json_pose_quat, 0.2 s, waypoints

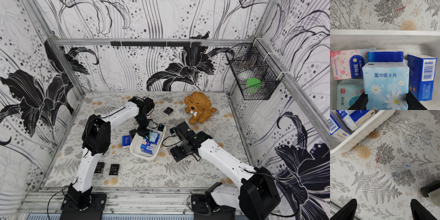R 215 -159 118, 28 19 -94, 56 -83 0, 80. L 334 14 68, -21 -25 -95, -95 29 13, 44. Camera -142 -84 888, 63 1 -77, 1 -100 0
{"right": {"position": [0.215, -0.159, 0.118], "rotation": [0.050, -0.942, -0.290, -0.165], "gripper": 0.080}, "left": {"position": [0.334, 0.014, 0.068], "rotation": [0.161, 0.594, -0.787, 0.039], "gripper": 0.044}}

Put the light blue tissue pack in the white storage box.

{"right": {"position": [0.215, -0.159, 0.119], "gripper": 0.081}, "left": {"position": [0.331, 0.009, 0.067], "rotation": [0.173, 0.593, -0.785, 0.045], "gripper": 0.059}}
